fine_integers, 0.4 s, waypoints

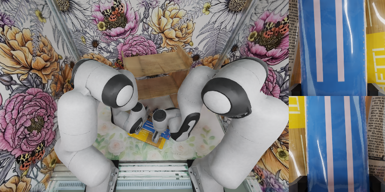R 243 -63 49, 14 -13 -98, 86 -48 19, 68. L 309 63 37, 14 -13 -98, -86 47 -18, 69. Camera -131 58 881, 65 -1 -76, -1 -100 0
24333,-6269,4928,25527,14896,802,6790,30911,6275,3711,-15571,26466,-2792,6922

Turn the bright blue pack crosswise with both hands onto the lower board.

24342,-6530,9256,25314,15346,618,2706,30752,6244,7965,-15917,26314,-2688,2893
